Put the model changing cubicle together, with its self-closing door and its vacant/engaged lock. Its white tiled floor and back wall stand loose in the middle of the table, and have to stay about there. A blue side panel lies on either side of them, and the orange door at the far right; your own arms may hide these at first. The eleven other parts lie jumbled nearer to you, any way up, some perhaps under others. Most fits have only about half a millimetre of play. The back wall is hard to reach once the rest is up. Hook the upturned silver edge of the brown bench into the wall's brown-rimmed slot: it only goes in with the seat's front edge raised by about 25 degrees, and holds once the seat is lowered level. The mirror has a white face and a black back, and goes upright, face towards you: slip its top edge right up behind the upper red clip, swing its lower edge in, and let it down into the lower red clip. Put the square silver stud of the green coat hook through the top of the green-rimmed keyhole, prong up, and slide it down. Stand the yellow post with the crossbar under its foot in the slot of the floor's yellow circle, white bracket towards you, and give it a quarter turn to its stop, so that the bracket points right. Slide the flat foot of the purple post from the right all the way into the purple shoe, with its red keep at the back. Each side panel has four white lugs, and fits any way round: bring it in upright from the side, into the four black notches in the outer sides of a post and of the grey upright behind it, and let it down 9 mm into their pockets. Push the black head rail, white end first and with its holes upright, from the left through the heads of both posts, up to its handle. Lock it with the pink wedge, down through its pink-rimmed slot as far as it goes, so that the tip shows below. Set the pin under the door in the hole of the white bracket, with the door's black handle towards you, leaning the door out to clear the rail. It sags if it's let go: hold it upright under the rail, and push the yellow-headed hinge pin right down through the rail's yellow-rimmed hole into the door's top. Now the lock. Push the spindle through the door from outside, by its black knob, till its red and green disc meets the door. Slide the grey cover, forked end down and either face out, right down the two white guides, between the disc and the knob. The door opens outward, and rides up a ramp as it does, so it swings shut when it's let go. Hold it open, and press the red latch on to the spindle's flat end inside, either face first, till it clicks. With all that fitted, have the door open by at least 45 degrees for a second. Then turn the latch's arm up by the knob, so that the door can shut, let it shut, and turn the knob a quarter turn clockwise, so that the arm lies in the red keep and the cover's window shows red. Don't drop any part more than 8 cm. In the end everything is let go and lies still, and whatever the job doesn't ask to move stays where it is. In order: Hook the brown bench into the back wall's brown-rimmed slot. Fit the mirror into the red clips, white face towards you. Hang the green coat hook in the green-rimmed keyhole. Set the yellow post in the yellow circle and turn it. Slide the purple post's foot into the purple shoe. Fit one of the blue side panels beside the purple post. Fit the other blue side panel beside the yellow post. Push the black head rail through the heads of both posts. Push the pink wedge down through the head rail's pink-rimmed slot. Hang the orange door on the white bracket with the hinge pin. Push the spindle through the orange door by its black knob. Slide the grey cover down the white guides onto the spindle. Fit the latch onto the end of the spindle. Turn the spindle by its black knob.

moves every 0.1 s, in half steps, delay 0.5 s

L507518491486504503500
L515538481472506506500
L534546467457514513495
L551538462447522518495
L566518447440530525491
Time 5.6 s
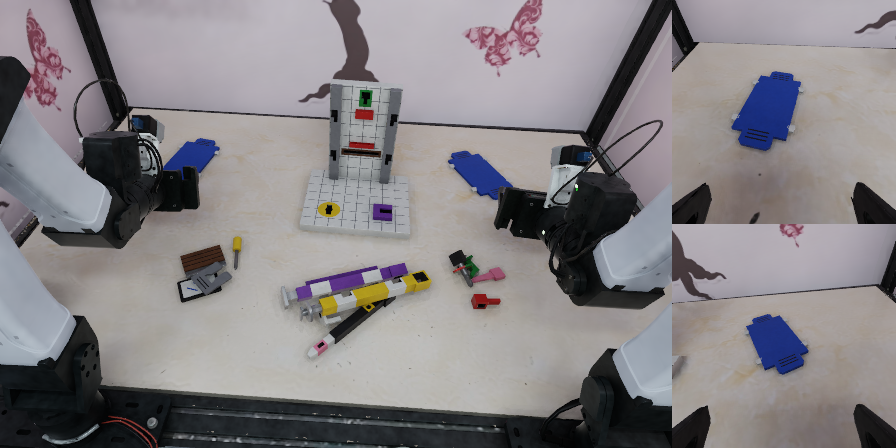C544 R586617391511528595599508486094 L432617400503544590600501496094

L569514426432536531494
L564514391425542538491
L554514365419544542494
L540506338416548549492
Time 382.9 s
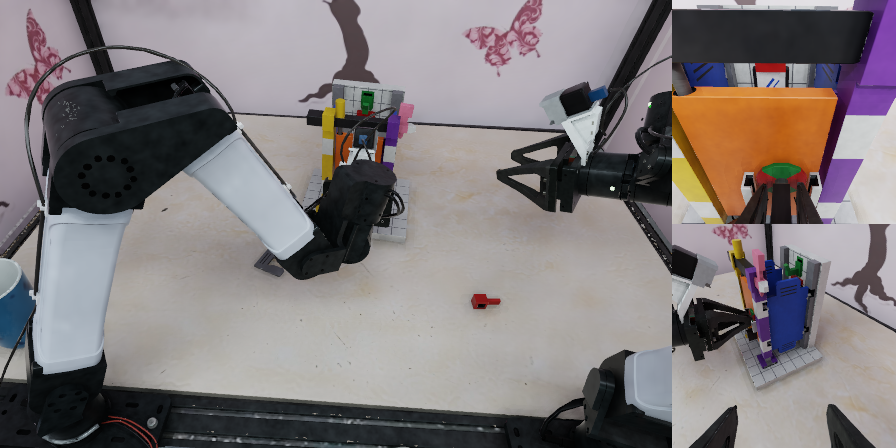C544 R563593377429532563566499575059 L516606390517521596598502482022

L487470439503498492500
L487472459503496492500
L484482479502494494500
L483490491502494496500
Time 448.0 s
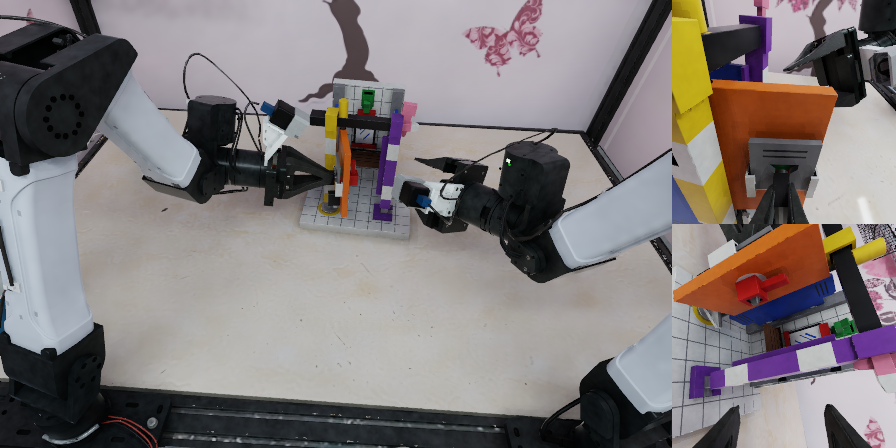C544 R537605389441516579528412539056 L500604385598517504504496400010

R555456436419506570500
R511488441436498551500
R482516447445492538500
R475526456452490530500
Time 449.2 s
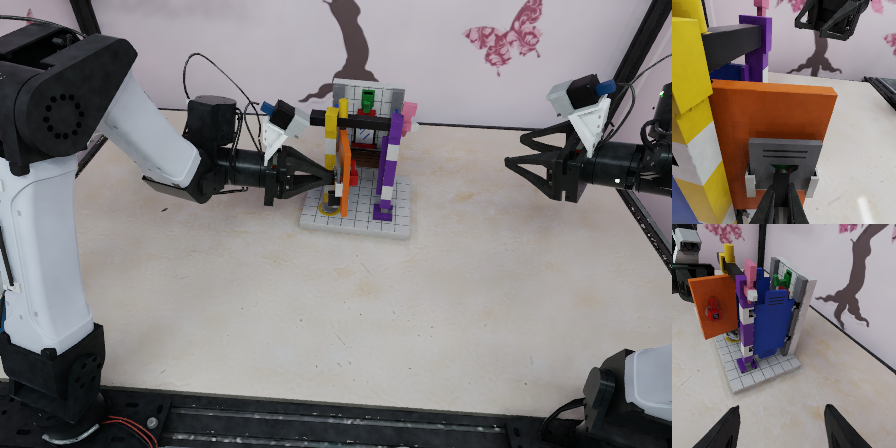C544 R566589382431527568566483573056 L500604385598517504504496400010

R495524484480500506500
R497520488484500503500
R497514490490500503500
R498508494
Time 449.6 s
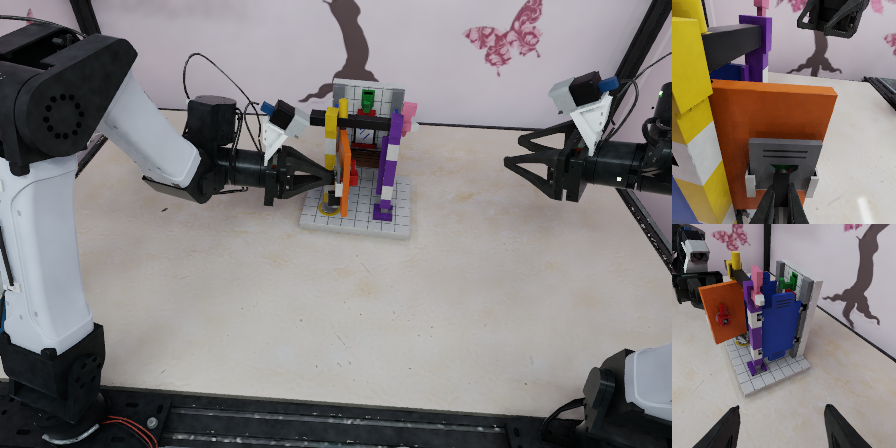C544 R565589380429527565565490575056 L500604385598517504504496400010

R500502498
L500500500500500500526
L500500500500500500526
L500500502500500500521
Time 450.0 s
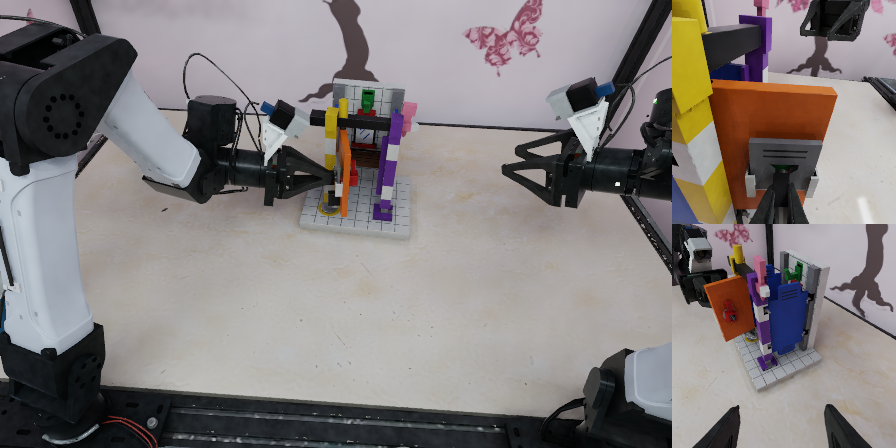C544 R565592378428531562565498576056 L500604385598517504504496400010

L499500508
L499500510
L501500510502494502500
L501500510
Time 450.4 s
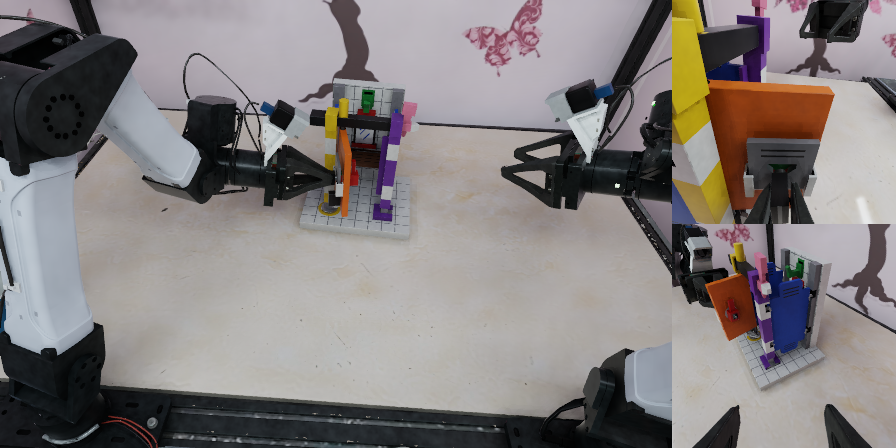C544 R564593378428531562565500576056 L500604385599517502503496400024

L486500503502496502500
L472500496500500502500
L448492498502498500500
L428482498
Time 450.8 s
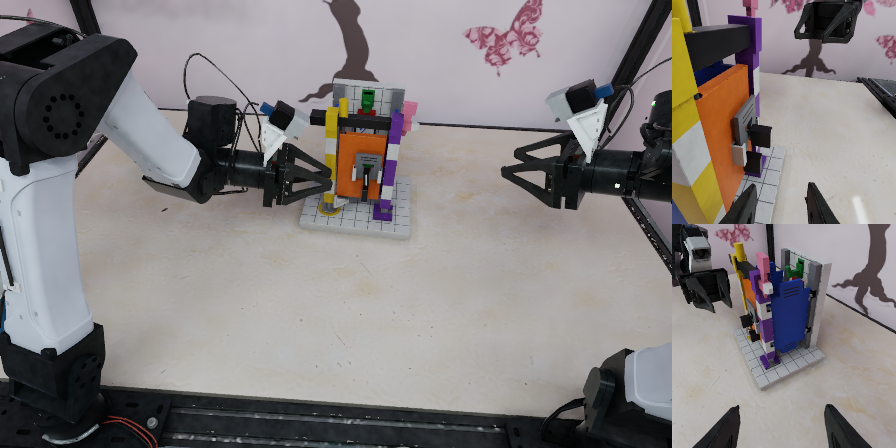C544 R564593378428531562565500576056 L500604384599516501502495400035

L445478492
L471478484506504498500
L494486478504506498500
L500490478502506498500
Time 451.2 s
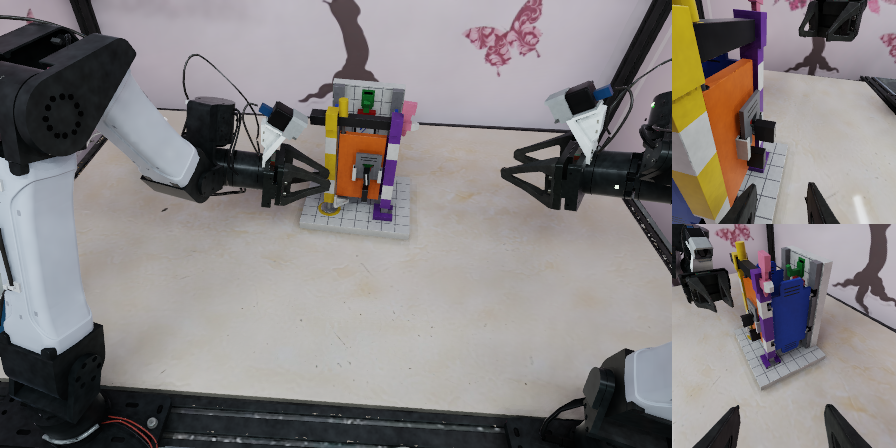C544 R564593378428531562565500576056 L498605385598518502504494400035

L501490482502506498500
L501488482504506498500
L501488486504504498500
L501492490
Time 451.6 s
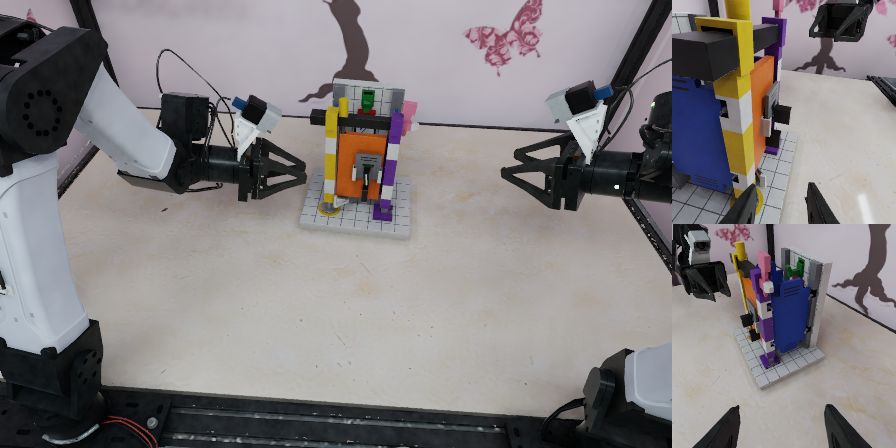C544 R564593378428531562565499576056 L490603387598518506507495400035

L500496496
hold
hold
hold
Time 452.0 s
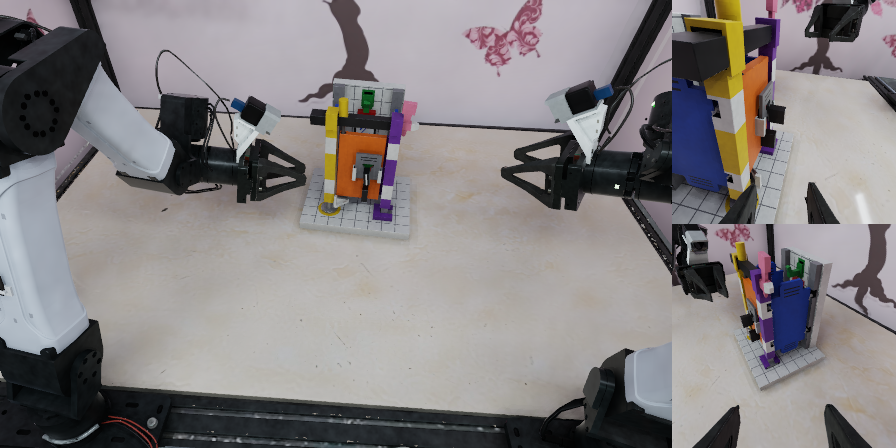C544 R564593378428531562565499576056 L490603386598517505506495400035

L513512509498484506500
L523522518497468514500
L548538522494446523500
L561542531492428529500
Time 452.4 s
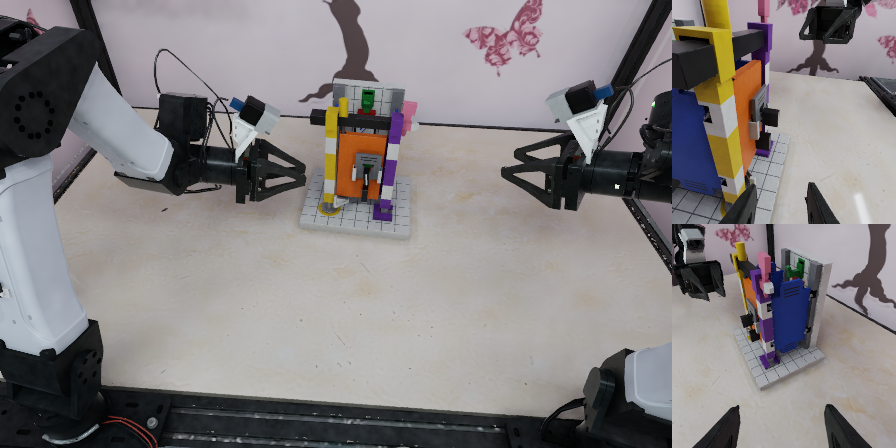C544 R564593378428531562565499576056 L490602385599517504505495400035

L559540542494412527500
L548534554496402524500
L527518564501394516500
L511502567507390508500
L493482559512386497495
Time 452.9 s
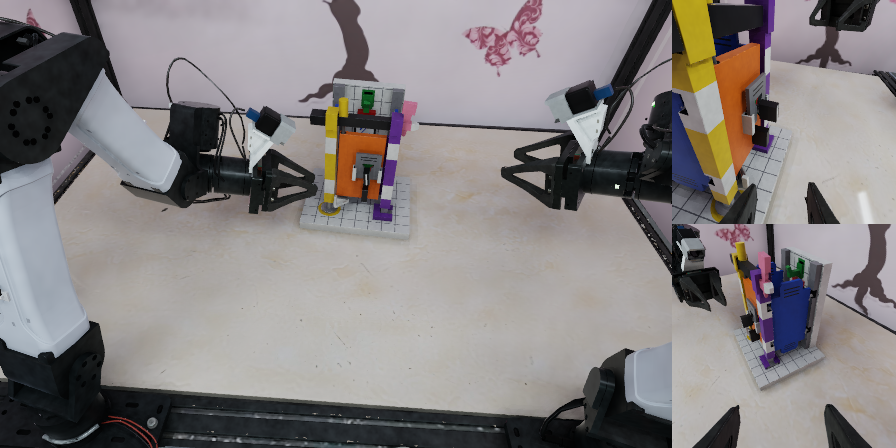C544 R564593378428531562565499576056 L496606382596524513515494401035

L482470552517386491495
L471462536521386482500
L464458525524386478500
L471454518526392474500
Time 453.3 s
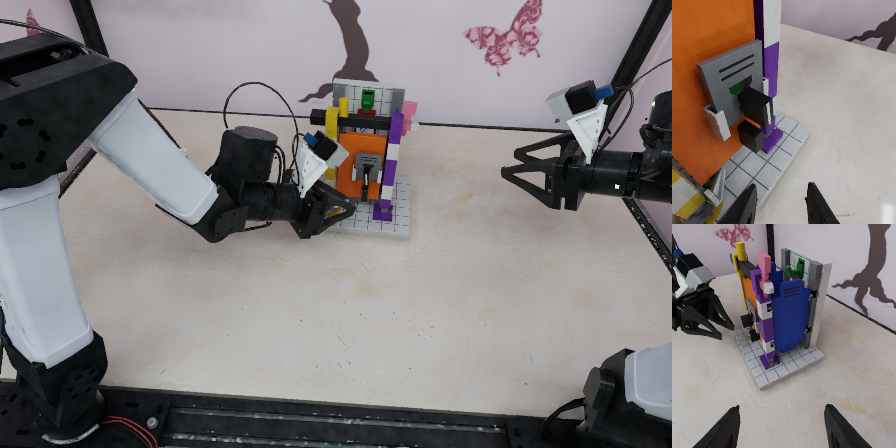C544 R564593378428531562565499576056 L509614381582540542547496412035

L481448514528398470500
L495452518524420472500
L504466520518442477500
L493482519511460483500
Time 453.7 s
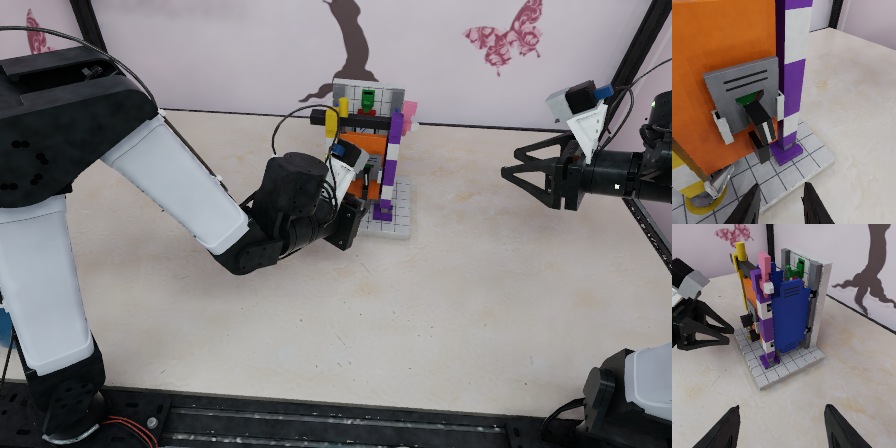C544 R564593378428531562565499576056 L514613380556537574579502439031

L483492517507472489500
L483498511504480494500
L487500511504484494500
L491500511504486494500
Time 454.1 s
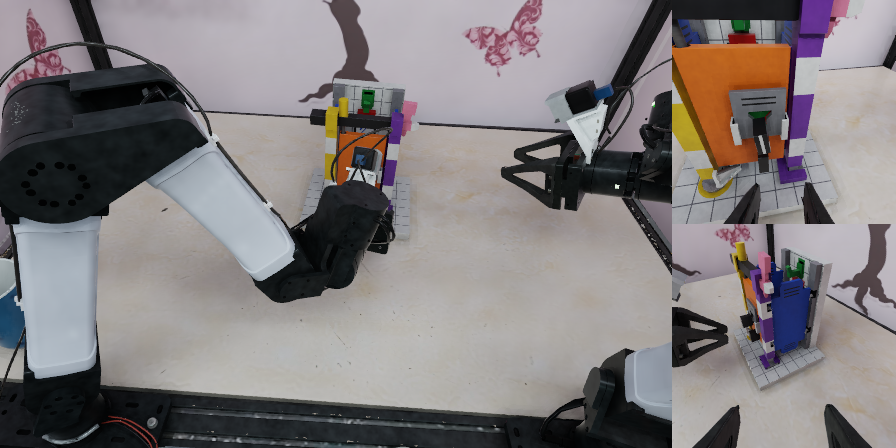C544 R564593378428531562565499576056 L518607378529523593595499470031

L493502511504488496500
L495502508502490496500
L496500504502494498500
L498498502
